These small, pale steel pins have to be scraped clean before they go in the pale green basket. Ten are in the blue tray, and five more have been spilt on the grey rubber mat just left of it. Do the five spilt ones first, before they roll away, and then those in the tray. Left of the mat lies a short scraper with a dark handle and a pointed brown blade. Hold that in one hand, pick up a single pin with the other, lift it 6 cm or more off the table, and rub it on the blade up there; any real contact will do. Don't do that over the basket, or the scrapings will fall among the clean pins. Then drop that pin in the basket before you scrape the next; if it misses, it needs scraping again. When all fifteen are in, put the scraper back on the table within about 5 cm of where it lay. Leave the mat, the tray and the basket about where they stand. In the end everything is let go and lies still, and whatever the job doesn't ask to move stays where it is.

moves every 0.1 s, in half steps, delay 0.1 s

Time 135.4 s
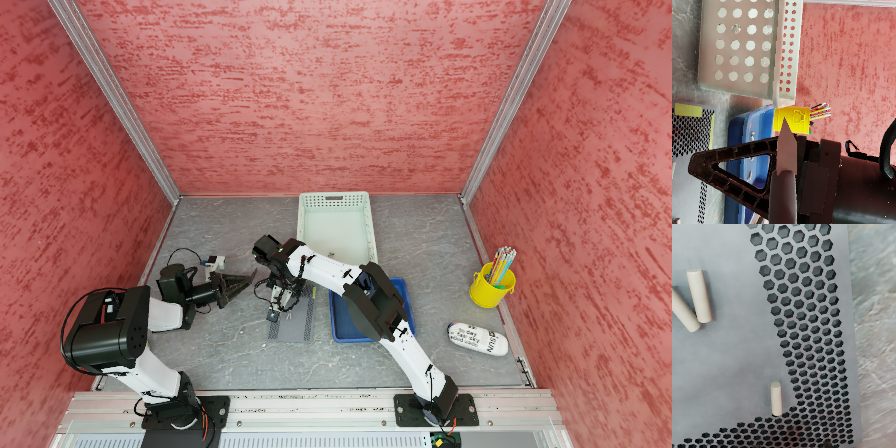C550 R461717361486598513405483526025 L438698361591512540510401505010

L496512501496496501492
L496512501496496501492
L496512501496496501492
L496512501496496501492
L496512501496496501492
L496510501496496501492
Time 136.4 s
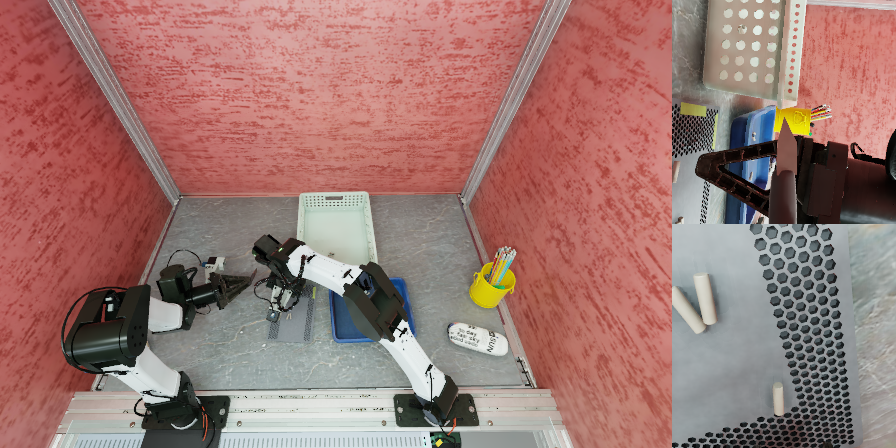C550 R461716361486598512405484526025 L438699361591512541510401507010

L497504501
L497504501
L497504501
L497504501
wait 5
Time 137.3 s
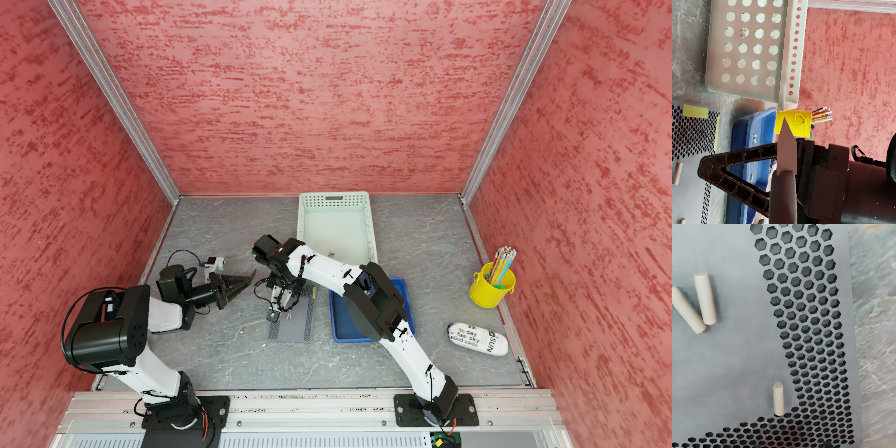C550 R461716361486598512405484526025 L437699362590512541510401507010

hold
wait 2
R500510500
R501518498499498497500
R501526496497498497500
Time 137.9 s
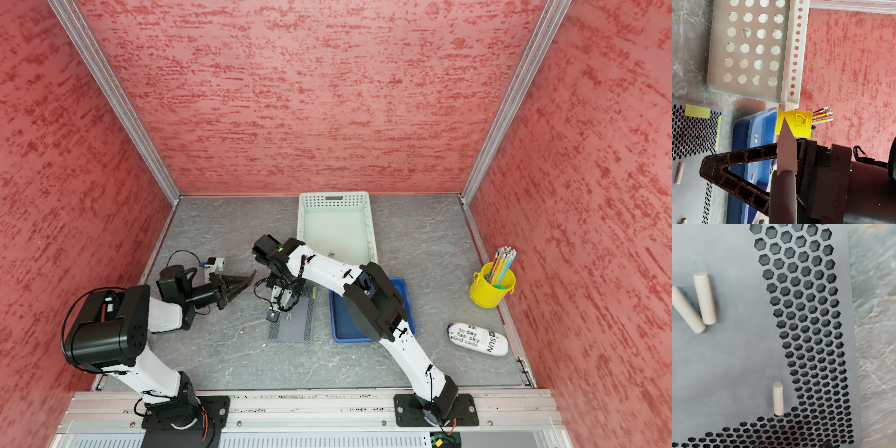C550 R461716361487598512405484526025 L437700361590513541511401508010

R501530496496498494500
R501526496
R501520498
R501514496499498497500
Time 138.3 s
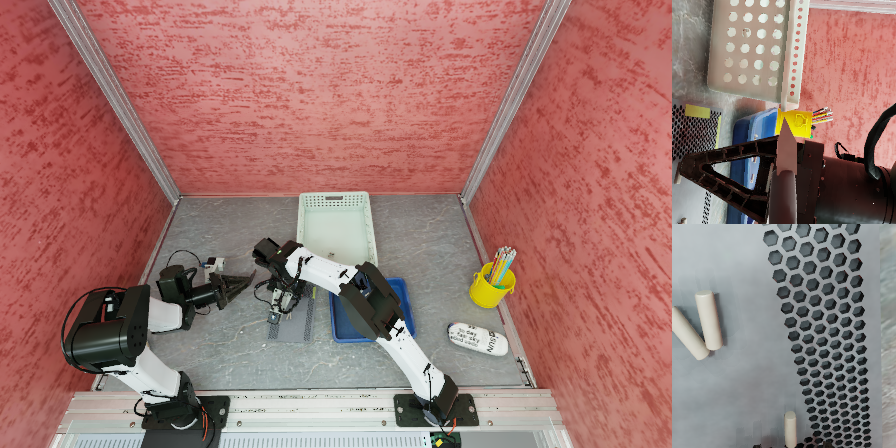C550 R461721361489599510404487526025 L437700361590513541511401508010

R501514496
R501520496
R504522495497498497500
R501518496
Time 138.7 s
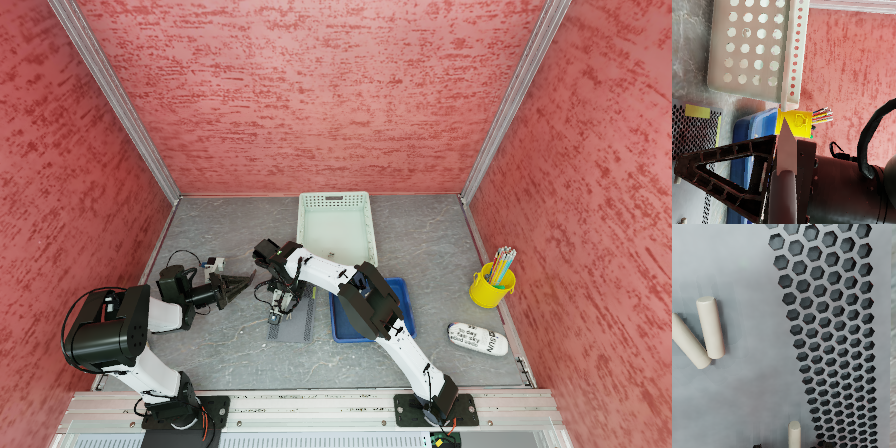C550 R461722361490599510404488526025 L437700361590513541511401508010

R501518496
R501516496499498497476
R501518496499498497476
R501516498498498499492
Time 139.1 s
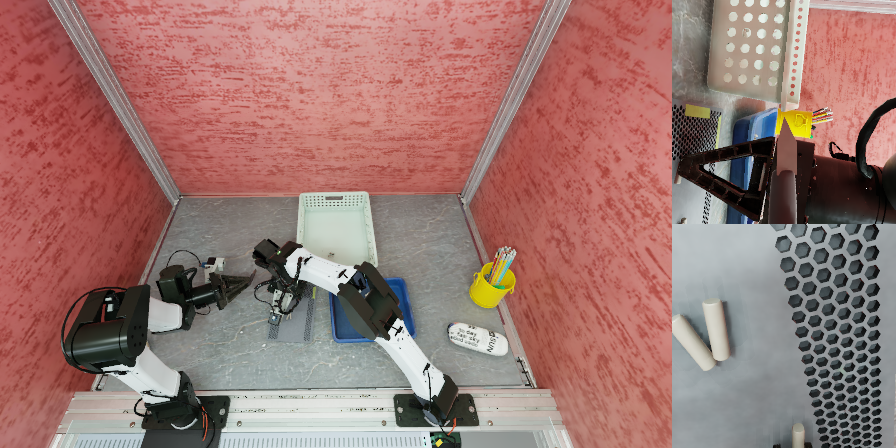C550 R461722360490599509404488525006 L437700361590513541511401508010

R503514497
R504514495
R503514497
R504498495496504499498
R504482495496508499498
R507468494495524502498
R509458493493538506498
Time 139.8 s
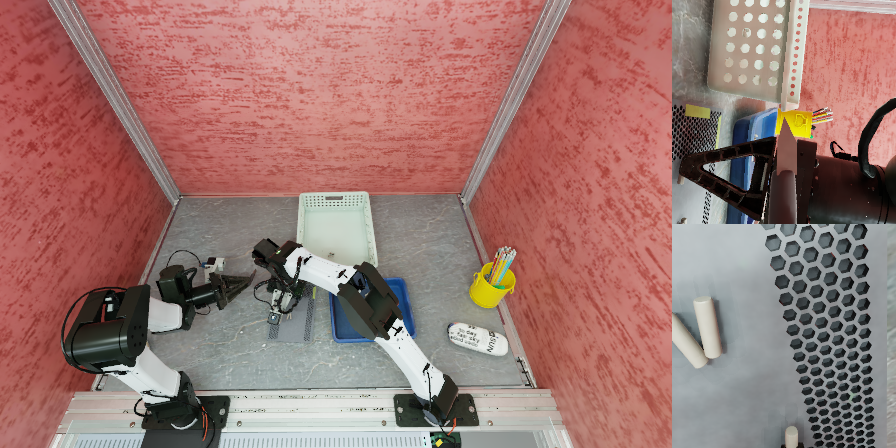C550 R461721361490599509404488526003 L437700361590513541511401508010

R516454487492548510498
R518442485491554512498
R521430482493558514498
R521424482495558515498
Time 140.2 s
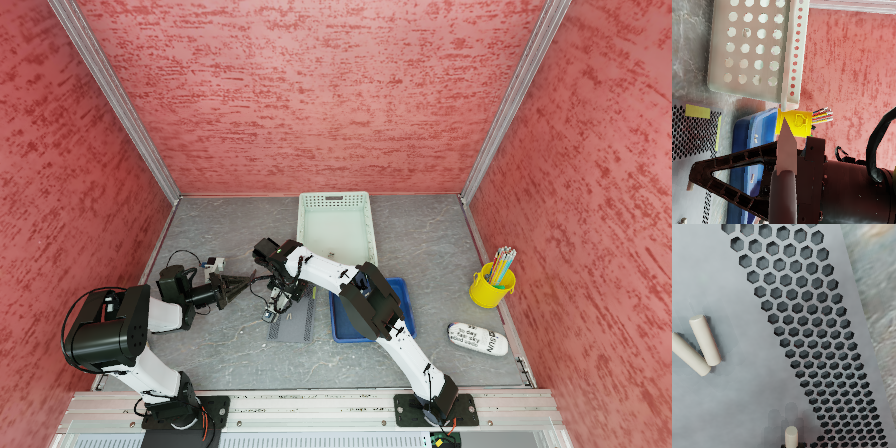C550 R462719359490599507412488545003 L437700361590513541511401508010

R527430480495560515498
R529436479495560515498
R532442478494560517498
R528444481494562517498
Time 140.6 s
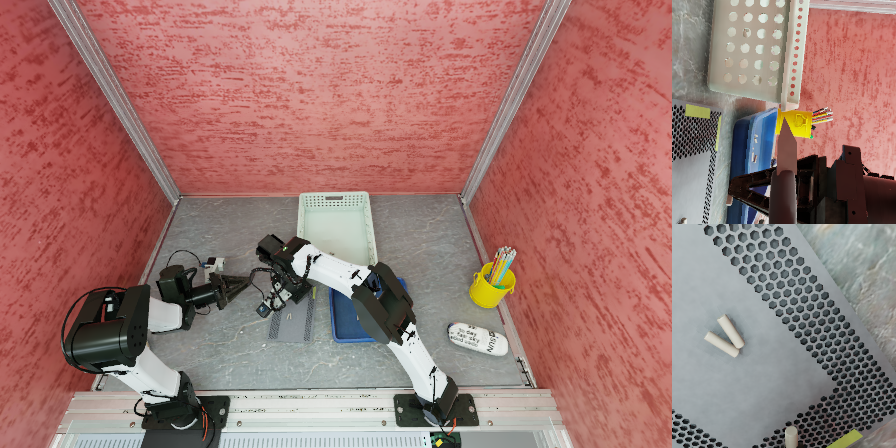C550 R466711355488599507427486567003 L437700361590513541511401508010

R526444482495562519498
R523444485497562520498
R527446484497562520498
R526446486497562520498
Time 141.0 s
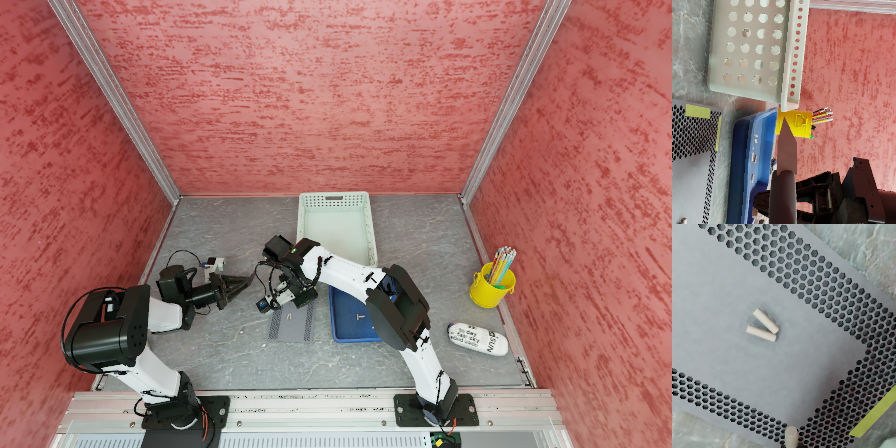C550 R471707351486599507448487584003 L437700361590513541511401508010

R525448484497562520498
R527450484499562521498
R527452484499562521498 L510500497500502500492
R525452484499562521498 L517500494500506500492
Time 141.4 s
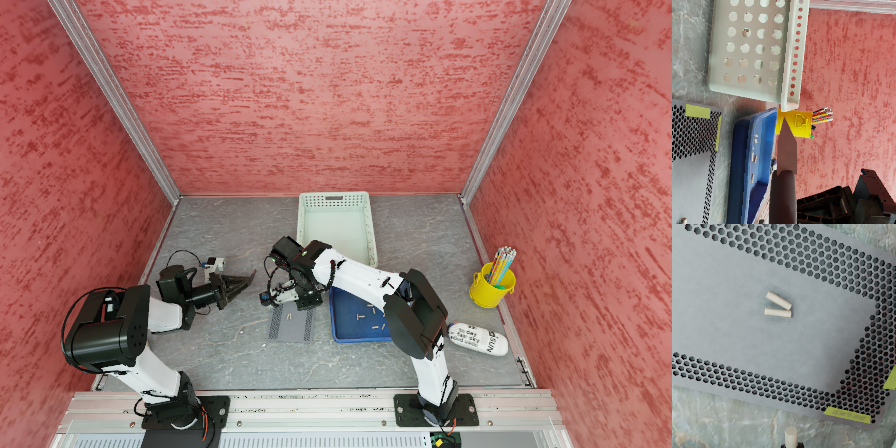C550 R475702347484598508474488596003 L437700361590513541511401508010

R524450486499562521498 L538498484500514500492
R524452486499562519498 L555498478502520501492
R524454486499560519498 L573498465502528501492
R526456486499560519498 L579498459502530501492
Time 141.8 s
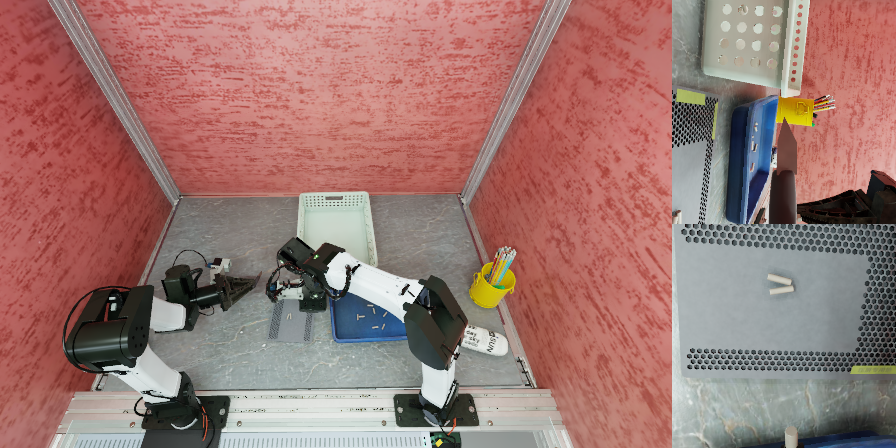C550 R480697344481598510502490599003 L442700359593513535511401507010

R521466490502546513498 L556498469502522501492
R520466492502544513498 L555498467502522501492
R521468489502546513498 L559498460502524501492
R523472489502540511498 L554498464502522501492
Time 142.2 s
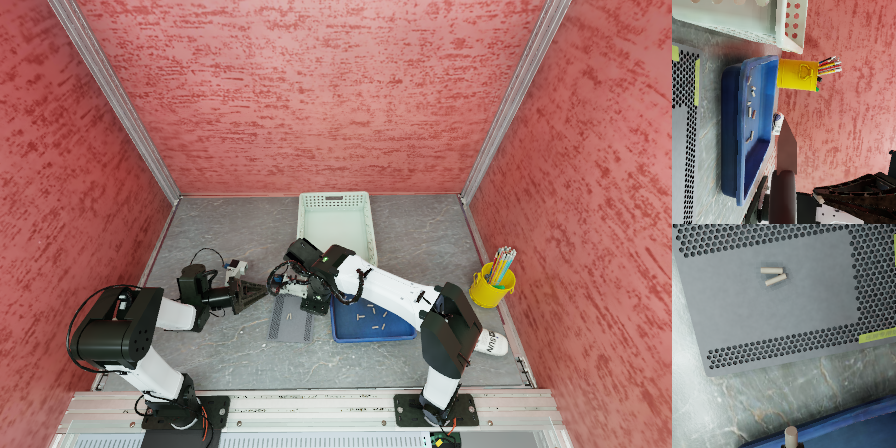C550 R483693342478597512524494597003 L452700353597513522512401506010

R510484497502538511498 L556498459502524501492
R496496505502536511498 L549498460502522501492
R491508507500534511498 L549496460502522501492
R488510509503530510498 L543496463500520500492
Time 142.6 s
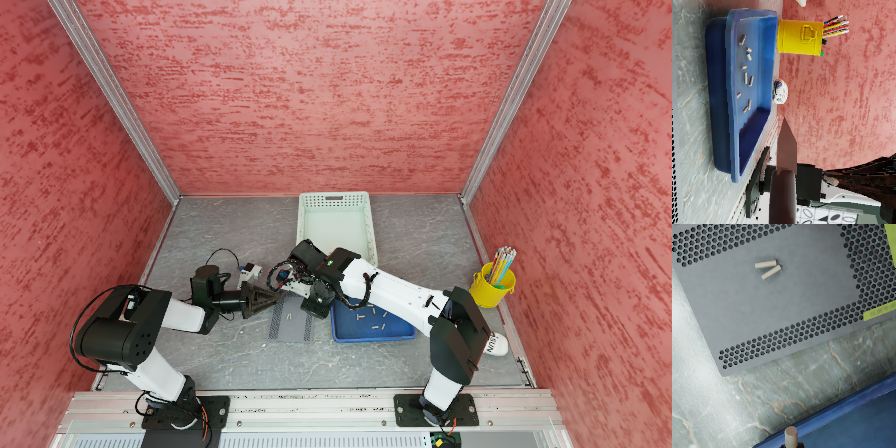C550 R484692340477597513540497592003 L461700347599513509513401504010

R487510512505524510498 L534496470502516501492
R489510513505520508498 L528496476502512501492
R491510514504518508498 L525496479502510501492
R491508514504516506498 L521494484503508499492
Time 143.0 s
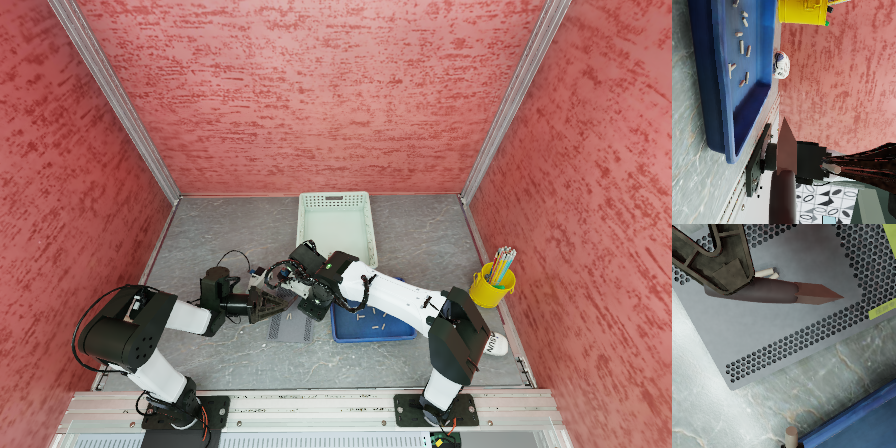C550 R483694340476596514548499587003 L466700342599513501513401503010

R491510512504516506498 L518494485503508499492
R491510512504516506498 L518494485503508499492
R492512510504514506498 L518496485502508501492
R491512512504514506498 L515496488502506501492
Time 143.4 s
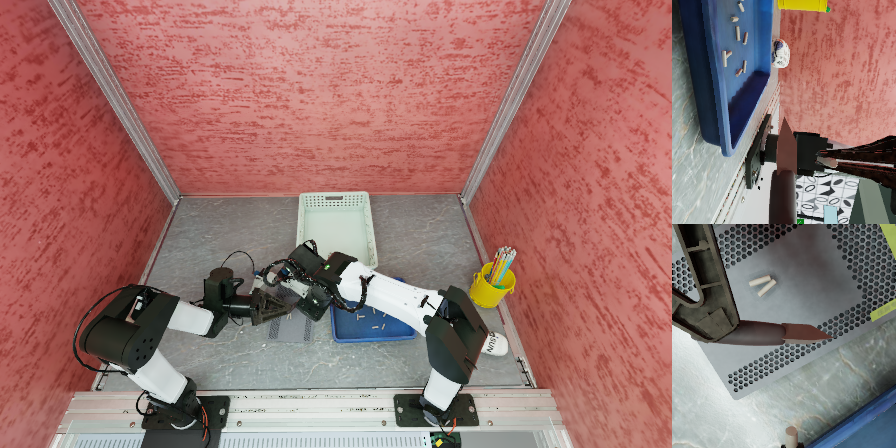C550 R482695340476596514553501585003 L468700340599513497513401502010

R492512510504514506498 L509496493
R492508510505510504498 L507494498
R495504509507508505498 L507494498
R497502509507506505498 L507494498
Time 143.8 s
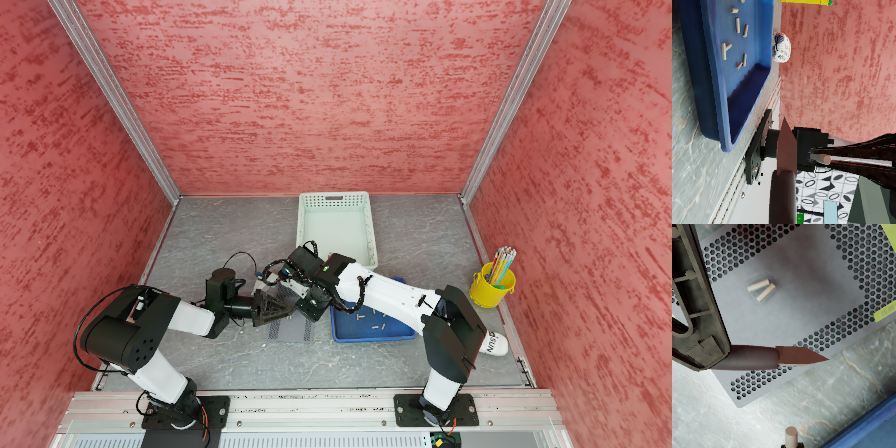C550 R481696340476596514556502583003 L469700339599513496513401503010

R496500511507506505498 L506494500
R498500510508506503498 L506494500
R498500510508506503498 L506494500
R498500510508504503498 L506494500
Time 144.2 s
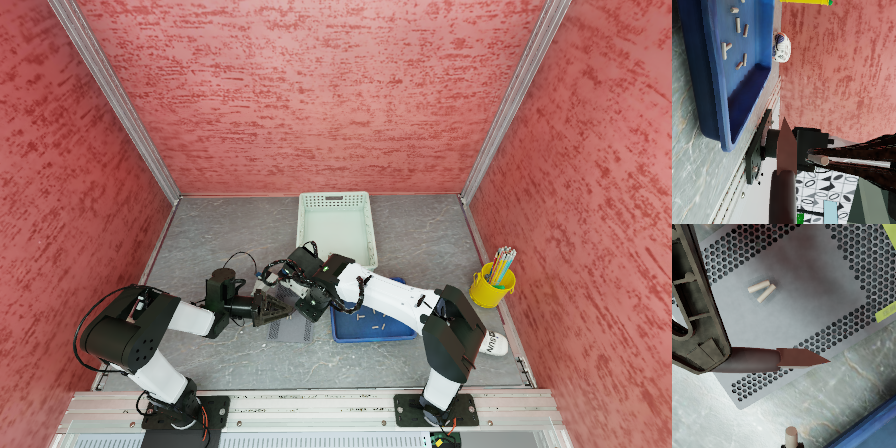C550 R481697340475596514557503582003 L469700339599513496513401503010

R498500510508504503498 L506494500
R498500510508504503498 L506494500
R498500510508504503498 L504492501
R498500510508504503498 L503492503
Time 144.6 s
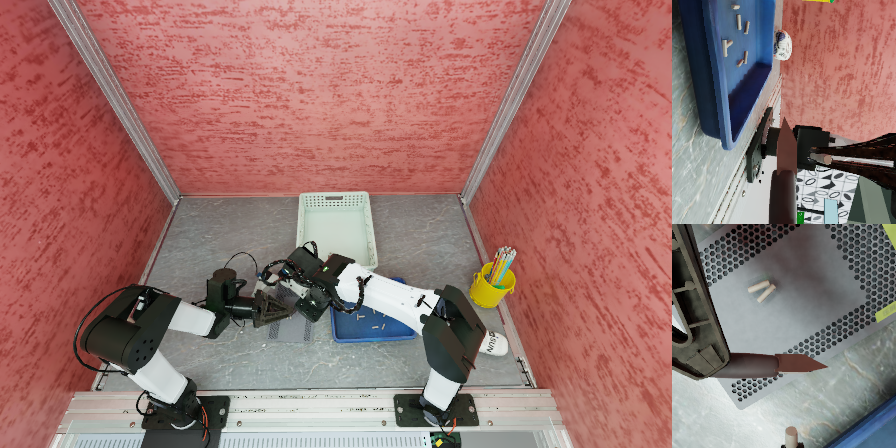C550 R481697340475596514557503582003 L469701338599514495514401503010

R498500510508504503498 L502492505
R498498510506504502498 L502490505
R497496508505502504498 L502490505
R498494506 L502490505
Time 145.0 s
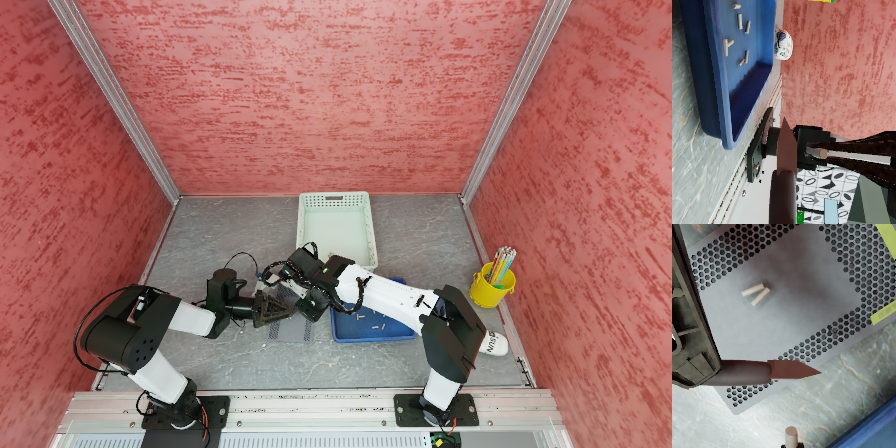C550 R481697341476596516558501582003 L469701338599514495514401503010

R499494504 L502490505
R499494502 L502490505
R501492503 L501490503
R501492503 L502494501
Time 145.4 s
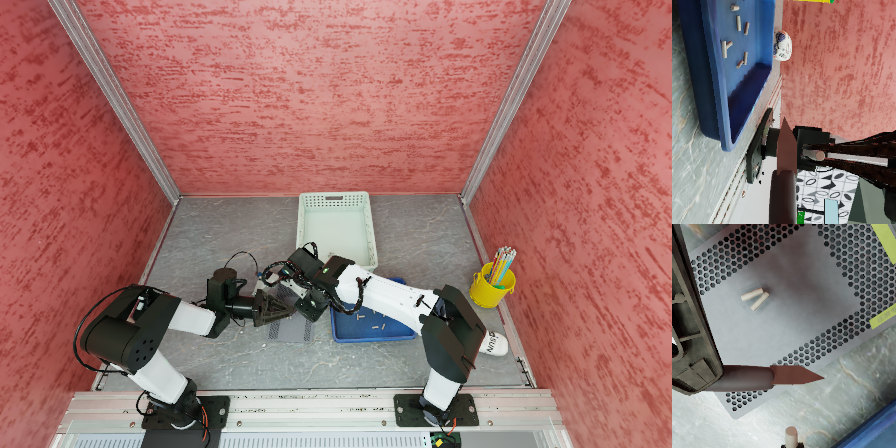C550 R481697341475595517558501581003 L469700338599514495514401503010

R502492501 L500496500
R502492501
R502494501
R501504504500502500498
R500516506499502497498
R499522508
R500526511498504495498
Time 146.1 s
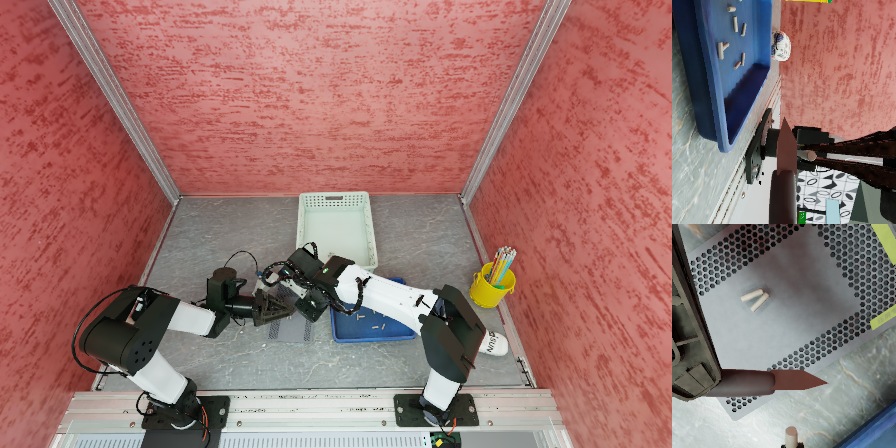C550 R480698342475595516558501581003 L469700338599513495513401502010

R490516516502502501498
R479502522505502508498
R474490525510502512498
R473486526510502514498
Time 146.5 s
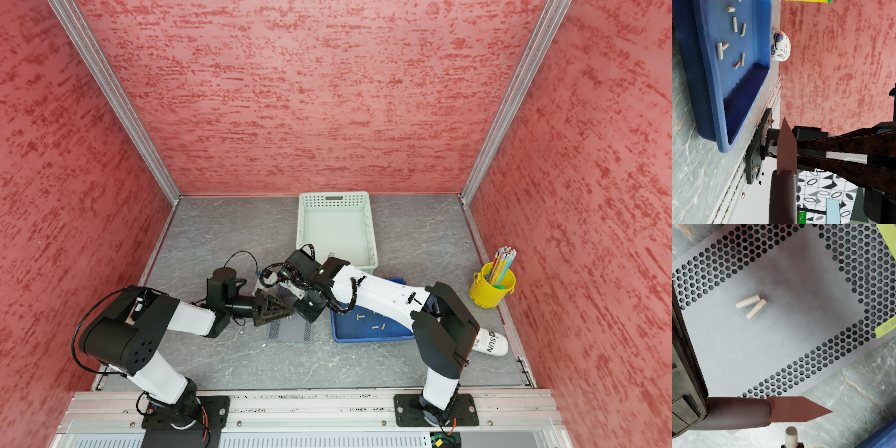C550 R479701343475596517558501581003 L469700339599513495513401501010

R479490522509502512498
R479490522509502512498
R477490521509502512498
R479490522507502511498
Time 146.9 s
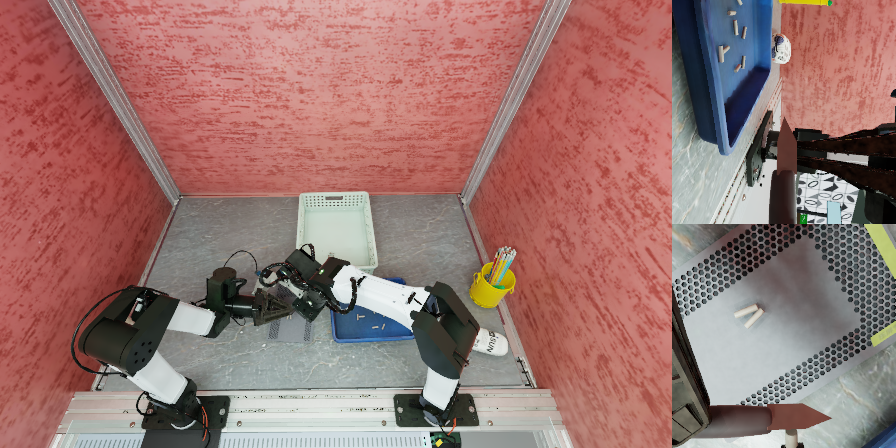C550 R479701343475595518559500581003 L469700339599514496514401501010

R481486523507502511498
R482482525508504514498
R488478527508504514498
R491476531508506514498
R500476534507508511498
R510474538507510509498 L501500496
R520474544507514509498 L502500494
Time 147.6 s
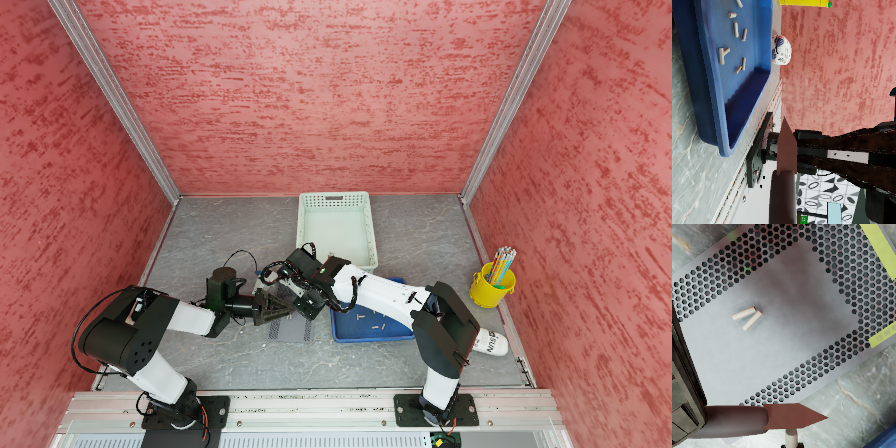C550 R479701344474595518560501580003 L469700339599514496514401501010

R528472546506516507498 L501500496
R532462552506514507498 L501500498
R536452558504512506498
R535444568501522509498 L495502509500494500492
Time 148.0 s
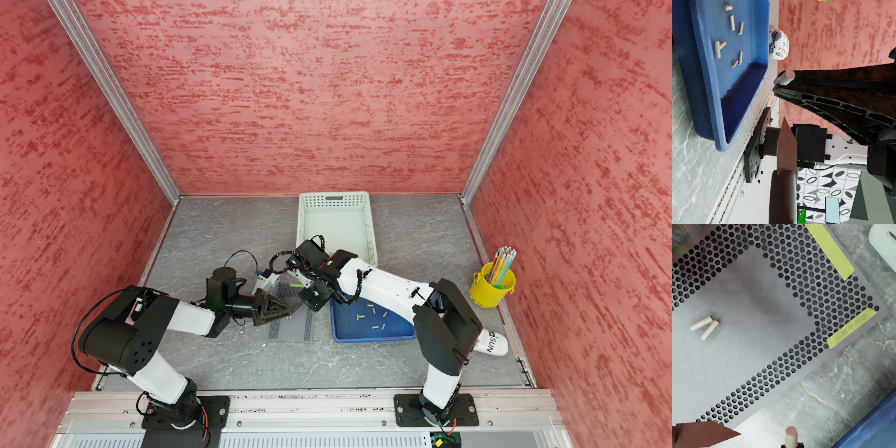C550 R484700351475595520566501575003 L469699338599513494513401501010

R531444573498532512498 L487504517500490500492
R524460573494540511498 L470504536500482500492
R519480571488544510498 L454506549497474501492
R513496569484546509498 L438508560496468501492
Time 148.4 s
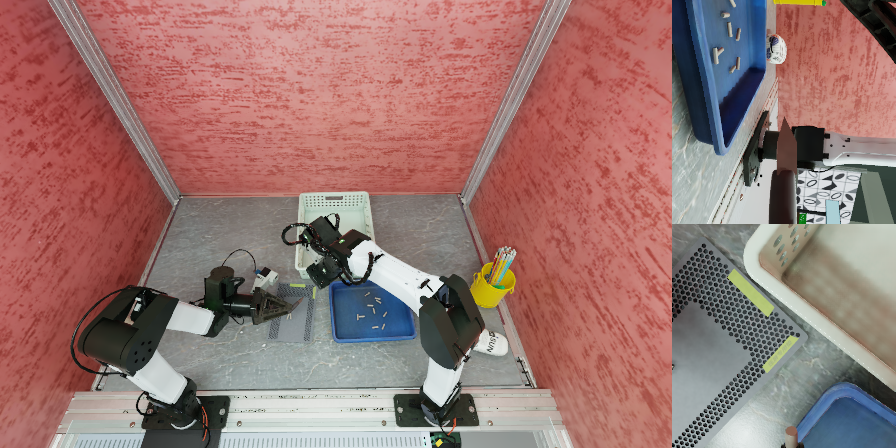C550 R488692364474593527577503563003 L467699341599512498512401500010

R511498568484546509498 L432508563496466501492
R508496548488536509498 L449508545497474501492
R508496548490536509498 L446508542495474502492
R509498552488538510498 L439510544495472502492
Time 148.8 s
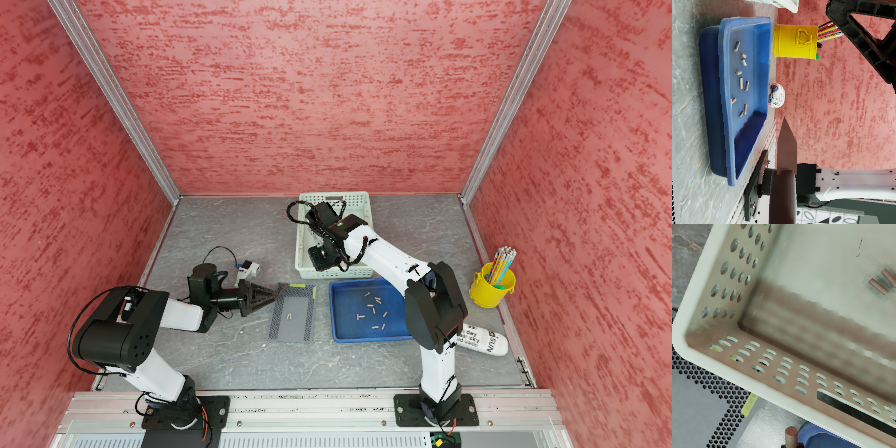C550 R490693374477593527589509545003 L458698349598512513512401502010

R505496551490532509498 L445510540495474502492
R509508557490538509498 L443508539497474501492
R512516555488542509498 L444506537499474502492
R513526564488548510498 L445506533499474502492
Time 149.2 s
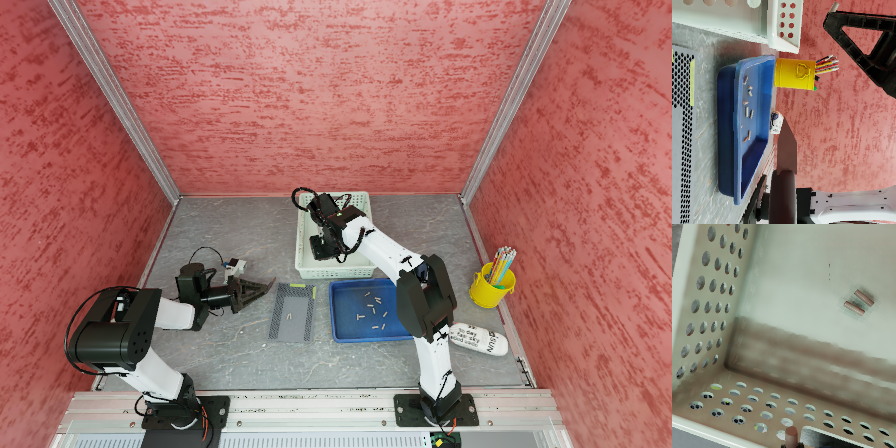C550 R490694383478593528595513529003 L449699355596512525511401505010

R516536568487550512498 L454506528499478502492
R520546563487552512498 L475506516499486502492
R519550560487552512498 L486506510499490502492
R515550559489554513498 L491506507499492502492
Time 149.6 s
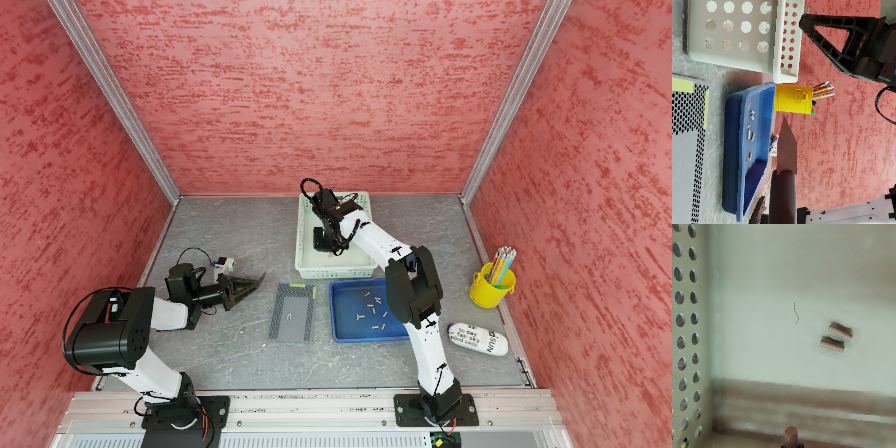C550 R492701392481594527598518504003 L444699358594512532511401506010

R511550562491554514498 L493506508497494501492
R512546560493552512498 L493508508497494501492
R512542560496550511498 L493508508497494501492
R509522544499536508522 L493508508497494501492
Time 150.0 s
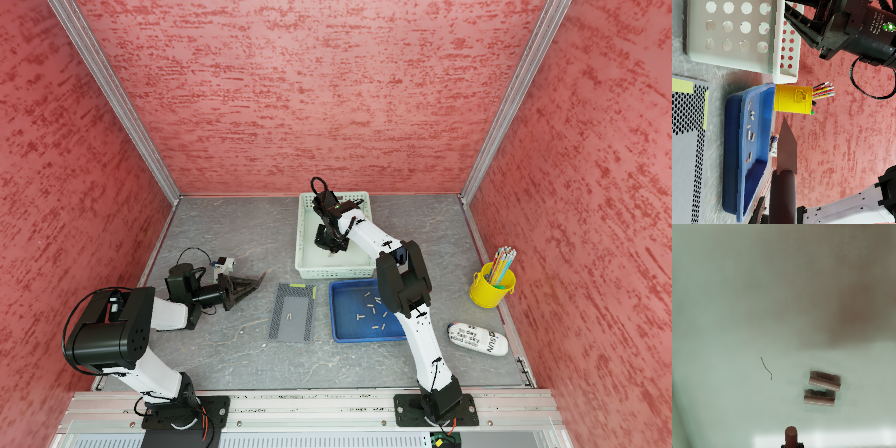C550 R494711400484595525595522479003 L444699358594512533511401506010

R508506531502522505522 L493506508497494501492
R508492520503512503515 L493508508497494501492
R506488517506508502500 L493506508497494501492
R506490517504506501500 L493506508497494501492
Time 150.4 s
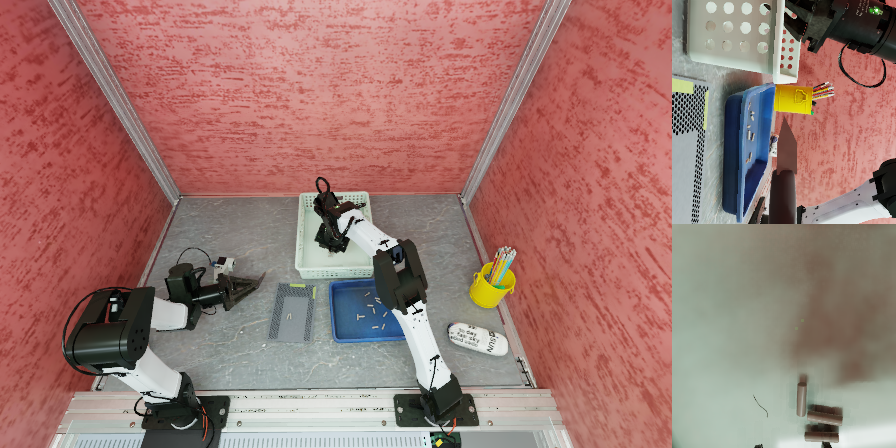C550 R494715402484596525592523468024 L444699358594512533511401506010

R507490515 L493508508497494501492
R501474503 L493506506497494501492
R494458487 L493508506497494501492
R486438469501504498500 L493506506497494501492
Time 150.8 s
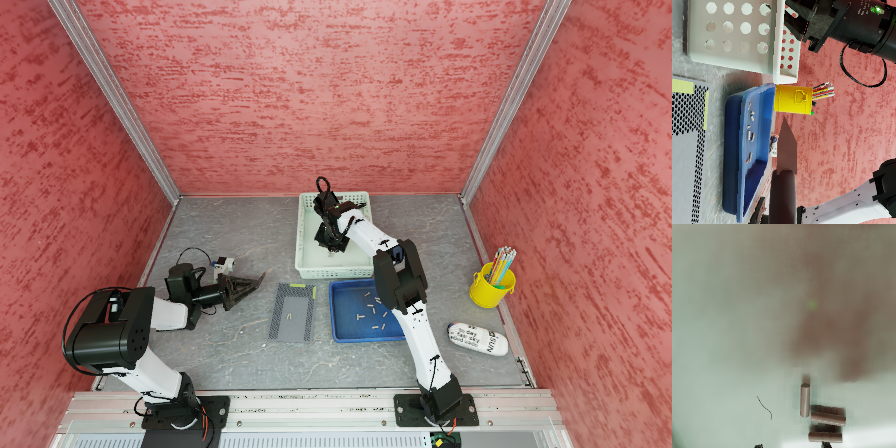C550 R494714402484595525591524467024 L444699358594512533511401506010

R482416455497504497500 L493506506497494501492
R478400449497504497500 L493506506497494501492
R479388446499504497500 L493506506497494501492
R486390439495506496500 L493506506497494501492
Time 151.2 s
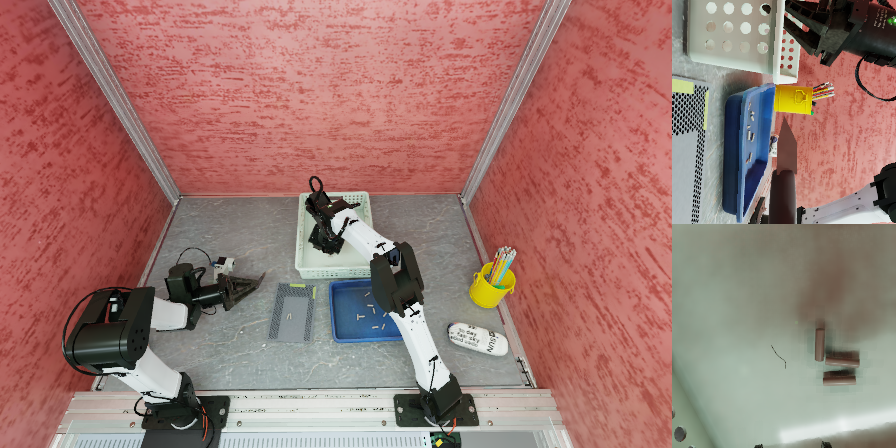C550 R489709396486597522592521466024 L443699358594512533511401506010

R489398432493506495500 L493506506499494502492
R498422448495506496500 L496506505
R497440437492506493500 L497506503
R495448428490508492500 L497506501
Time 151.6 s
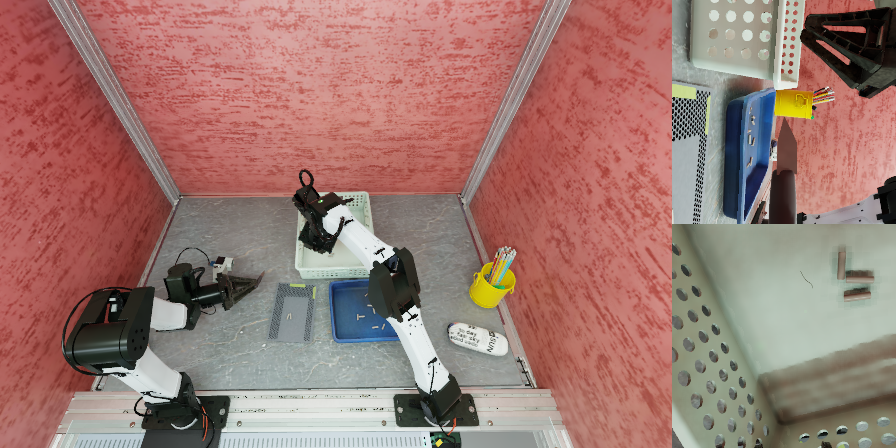C550 R484699389487597519591520465024 L443699359593512534511401506010

R485440420492508493500 L500506500
R490446439495506496500 L500506500
R491454437497506497500 L500506500
R491462433497508497500 L500508500
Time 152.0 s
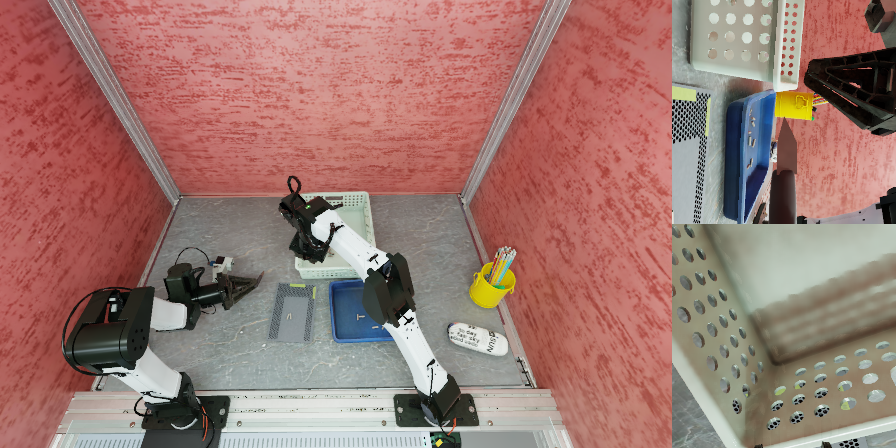C550 R479697378490599513592514463024 L443699359593512535511401505010

R486468422495508496500 L500508500
R490472439497506497500 L501508498
R489488438495506496500 L501508498
R493500438493508495500 L501508498
